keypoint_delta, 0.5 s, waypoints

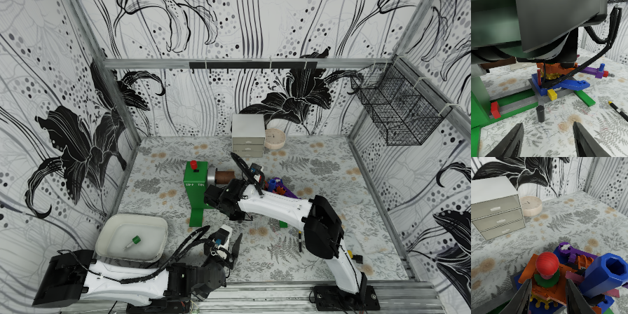R 79 698 458, 47 41 78, 86 -2 -51, 38. L -12 719 282, 45 18 88, 89 0 -46, 50. Camera 884, 0 77 64, 100 0 0

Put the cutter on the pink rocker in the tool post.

R499495498503498500496499505 L500500500496500502504500498
